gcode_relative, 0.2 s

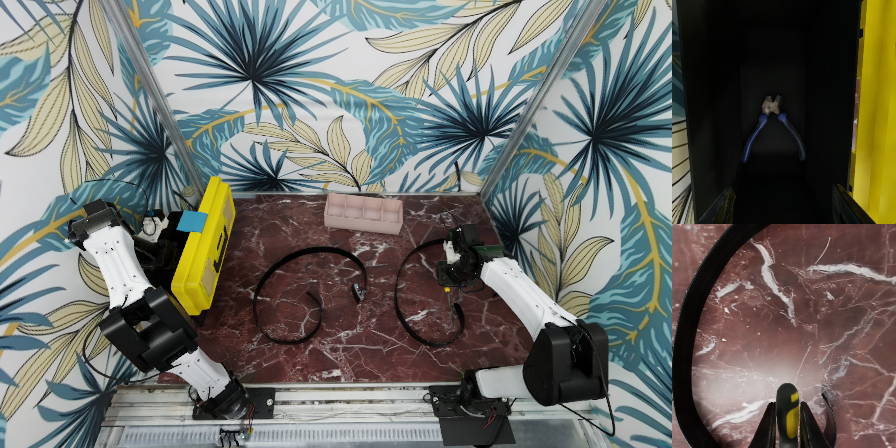R 299 -285 107, 28 -3 -96, -6 -100 1, 15. L 306 500 204, 32 -6 -95, -1 -100 6, 66. Camera -103 68 891, 61 -3 -79, -1 -100 2

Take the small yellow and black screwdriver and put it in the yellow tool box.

T1 G91 G1 X3.2 Y11.9 Z10.5 A2.2 B-0.8 C0.4 S8.7
T2 G91 G1 X-3.3 Y-0.5 Z25.6 A1.8 B-4.1 C0.0 S61.2
